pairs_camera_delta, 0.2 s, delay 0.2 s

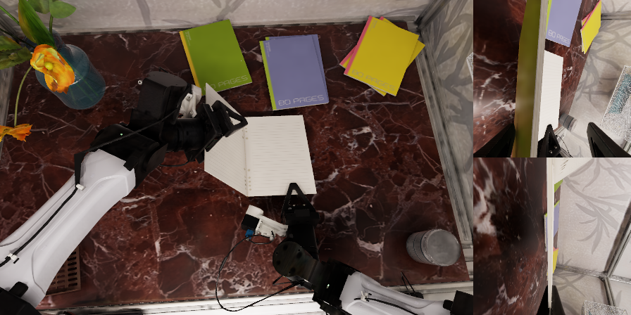R 123 69 677, -4 -85 53, -2 -53 -85, 2. L -12 -51 631, 72 -9 69, 56 -51 -65, 74. Camera 758, 2 -28 -96

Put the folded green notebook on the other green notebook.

R: position x=-6 y=+10 z=+14 rotation rx=-3.5 ry=+2.6 rz=-5.0 grip=-2 | L: position x=+9 y=-1 z=-13 rotation rx=+0.6 ry=+2.9 rz=+1.0 grip=-2
